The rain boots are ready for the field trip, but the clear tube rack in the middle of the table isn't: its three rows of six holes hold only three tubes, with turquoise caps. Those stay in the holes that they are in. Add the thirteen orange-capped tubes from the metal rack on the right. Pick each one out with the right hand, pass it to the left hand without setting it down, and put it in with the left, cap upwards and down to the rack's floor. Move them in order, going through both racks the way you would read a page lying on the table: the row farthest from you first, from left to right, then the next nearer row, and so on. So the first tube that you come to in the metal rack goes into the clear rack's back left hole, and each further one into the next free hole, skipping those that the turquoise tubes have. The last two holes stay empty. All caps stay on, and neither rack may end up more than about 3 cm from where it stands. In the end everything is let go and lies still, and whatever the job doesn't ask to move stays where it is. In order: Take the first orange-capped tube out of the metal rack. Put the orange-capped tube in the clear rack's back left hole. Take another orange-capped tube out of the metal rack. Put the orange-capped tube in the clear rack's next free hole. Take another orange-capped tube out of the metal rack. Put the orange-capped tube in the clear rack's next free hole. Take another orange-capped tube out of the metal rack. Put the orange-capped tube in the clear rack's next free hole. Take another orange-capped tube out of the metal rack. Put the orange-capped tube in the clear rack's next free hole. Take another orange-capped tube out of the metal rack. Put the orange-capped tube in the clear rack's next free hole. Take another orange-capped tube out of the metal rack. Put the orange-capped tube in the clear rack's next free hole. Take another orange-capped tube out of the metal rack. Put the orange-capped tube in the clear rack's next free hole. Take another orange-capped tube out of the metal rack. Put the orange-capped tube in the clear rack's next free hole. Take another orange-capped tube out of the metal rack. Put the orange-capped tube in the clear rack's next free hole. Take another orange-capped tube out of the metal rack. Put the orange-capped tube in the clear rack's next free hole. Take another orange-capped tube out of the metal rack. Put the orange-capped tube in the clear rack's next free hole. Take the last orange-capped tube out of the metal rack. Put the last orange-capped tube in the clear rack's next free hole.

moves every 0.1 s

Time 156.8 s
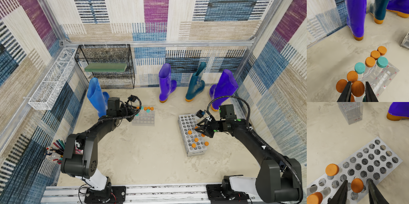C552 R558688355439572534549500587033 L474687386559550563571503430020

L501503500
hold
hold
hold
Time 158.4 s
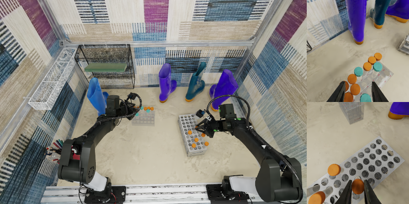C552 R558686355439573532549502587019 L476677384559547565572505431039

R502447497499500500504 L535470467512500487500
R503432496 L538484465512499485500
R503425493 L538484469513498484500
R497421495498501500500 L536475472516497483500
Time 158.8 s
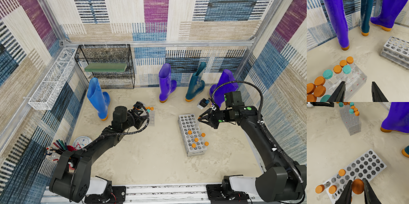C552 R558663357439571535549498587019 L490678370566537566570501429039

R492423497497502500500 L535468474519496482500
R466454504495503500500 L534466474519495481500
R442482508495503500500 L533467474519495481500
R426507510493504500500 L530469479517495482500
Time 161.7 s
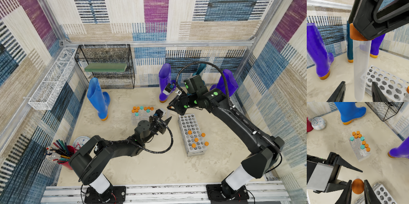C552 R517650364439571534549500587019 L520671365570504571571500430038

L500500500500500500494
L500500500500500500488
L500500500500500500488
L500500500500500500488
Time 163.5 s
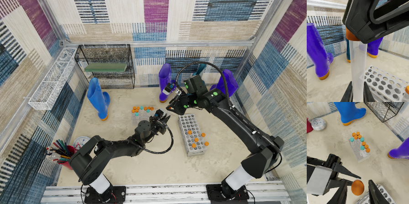C552 R516650365438570534548500588034 L520671364571504571571500429014

R497494502511499519500
R500489499514499525500
R500483501518500529500
R497479503520499531500
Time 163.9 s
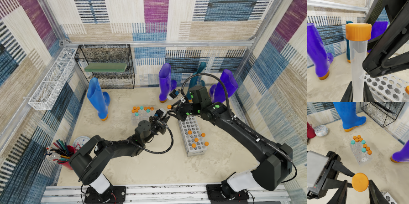C552 R518656363428557539549502587034 L520671364571504571571500429014

R494482505519499528500
R493485506517499524500
R494488505513499518500
R496491504511500514500
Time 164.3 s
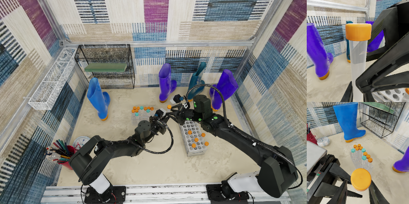C552 R516659364419539544548502588034 L520671364571504571571500429014

R499491502508500510500
R501496500505500507500
R502494500504500505500
R502494499503500504500
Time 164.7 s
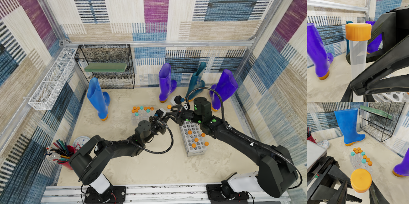C552 R516660364418534545548501588034 L520671364571504571571500429014

R503494499502500503500
R503495499
R503496499
R503496499
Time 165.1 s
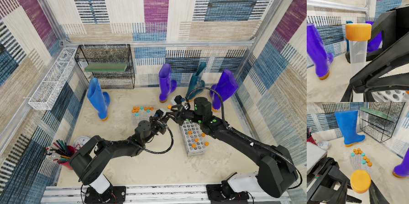C552 R516659364417533546548501587034 L520671364571504571571500429014

R503496498
R502496498
R501495498
R500497500
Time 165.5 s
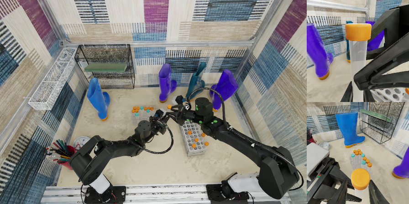C552 R516658364417531546548500588034 L520671364571504571571500429014

hold
hold
hold
R500502500
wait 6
R500502500500500499494
R500502500500500499494
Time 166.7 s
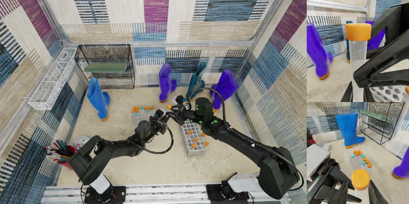C552 R516658364417531546548500588031 L520671364571504571571500429014

R500502500500500499488
R500502500500500499488
R500501500500500500488
R500501500500500500489
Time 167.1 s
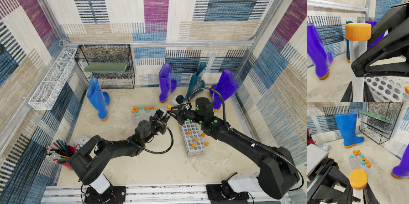C552 R517658364417531547549500587015 L520671364571504571571500429014

R499501499500499500491
R499501499500499500492
R499501499500499500495
R499501499500499500495
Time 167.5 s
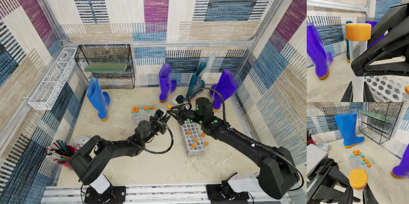C552 R517658364417531547549500587014 L520671364571504571571500429014

R499501499500499500504
hold
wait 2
R500501499500499500506 L499500500500500500518
L499500500500500500518
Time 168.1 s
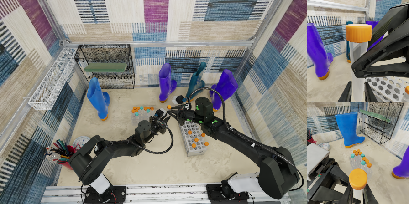C552 R516658364417531546548500588015 L520671364571504571571500429024

L491508491498500502512
R500498502 L483516481495500505500
R500498503 L478499476489500511500
R500498503 L479479477483500516500
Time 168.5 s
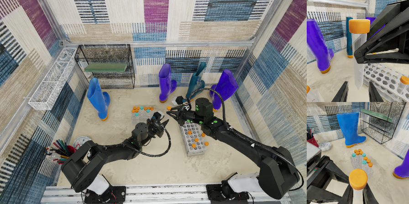C552 R516659363416531545547500588015 L516669359571510570571500429030

R500498502 L486461485478500521500
R500498502 L492463492472500526500
R500498503 L501489500467500530500
R501498503 L505513504464500533500
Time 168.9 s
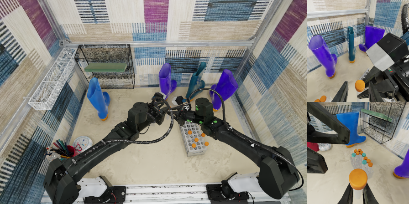C552 R516659363416531545547501588015 L516640361569524569571499430030

R500497502 L508531507471500527500
R500496502 L508540507480500519500
R500497501 L504543502487500513500
R500496501 L505531501491500508500
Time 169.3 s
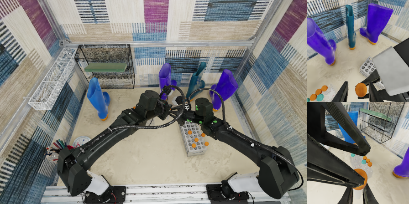C552 R516659364417531545548501588015 L519647364562546563572499430030

R500496501 L503515500496500504500
R500496501 L502507499498500502500
R500498500 L502504499
L502504499
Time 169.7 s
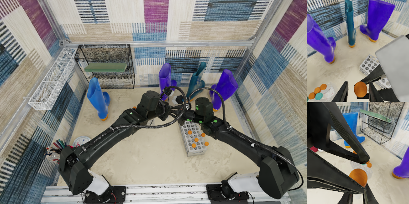C552 R516658364417531546548500588015 L519649364562548563572499430030

L502504499
L502504499
L501504499
L501504500
L500503500
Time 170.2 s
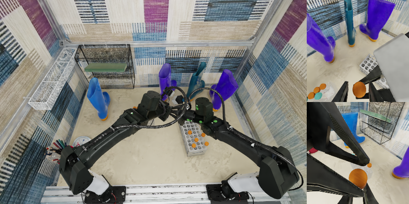C552 R516658364417531546548500588015 L520649364561549562572499430030

L500502500
hold
hold
hold
R500500500500500500504 L500500500500500500494
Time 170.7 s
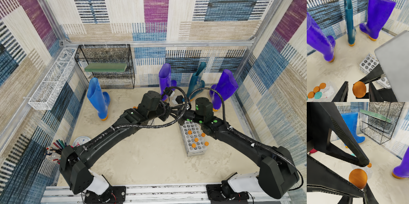C552 R516658364417531546548500588015 L519650364561550562572499430030

L500500500500500500494
L500500500500500500488
L500499500500500500488
L499500501500500500488
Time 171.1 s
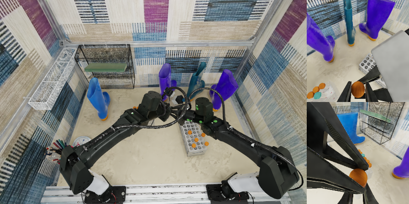C552 R516658364417531546548500588014 L520650364561550562571499430020

L499500501500500500489
L499500501500500500494
L500500500500500500494
L500500500500501500494
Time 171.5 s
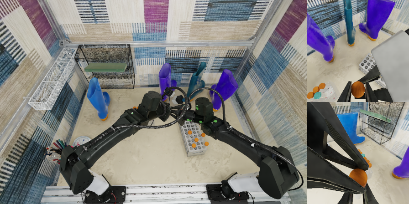C552 R516658364417531546548500588014 L520650364561550562571499430020

L500500500500501500504
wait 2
R500500500500500500519
R501500499500500500519
R508501495500500499513 L492500505
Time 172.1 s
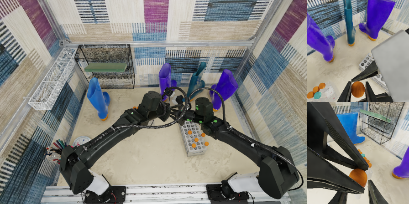C552 R516658364417531546548500588032 L520650364561550562571499430020

R516501491 L483500509
R530506484497500495500 L468501518
R540511477495499491500 L457501522
R545521472491498484500 L448502523
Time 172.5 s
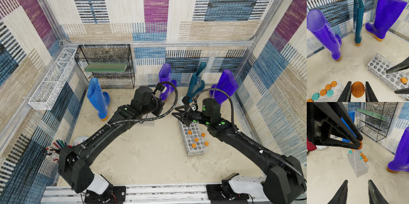C552 R526657362419534548551498586033 L509650372559550564574498433020

R546533468487497479500 L445504522501504500500
R547545466482497474500 L446505520501506500500
R548548465481496472500 L448506519501507500500
R542542467484496476500 L459510514500508500500
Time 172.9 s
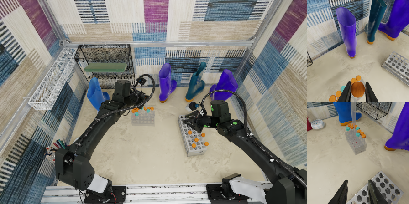C552 R540668355430557543551499586033 L488651383557549566576498435020

R537538469486496480500 L469516511500508500500
R527530474490496485500 L484517506500508500500
R519523479493497489500 L492515503500507500500
R511514484495497493500 L499511499500506500500
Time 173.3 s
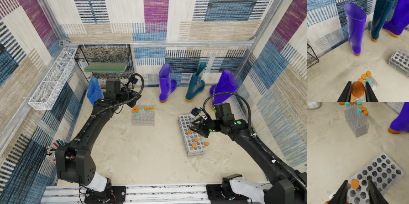C552 R548675350438569537550499587033 L480654387559550564574498433020

R507510488496498496500 L502509498500505499500
R505508490496499498500 L503508498500504499500
R504507492497499498500 L502507498500503500500
R503506492497499499500 L501507499
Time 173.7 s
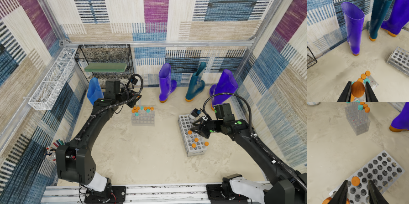C552 R548676349438570536549499587033 L480654387560550562573498431020

R503506492497499499500 L501507499
R503505493497499499500 L501506499
R501503495 L500504500
R500501497
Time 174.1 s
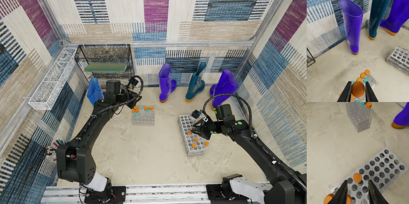C552 R549677347439572534549500587033 L481656386561550561572498430020

hold
hold
hold
hold
R499499501 L501511502502500499509
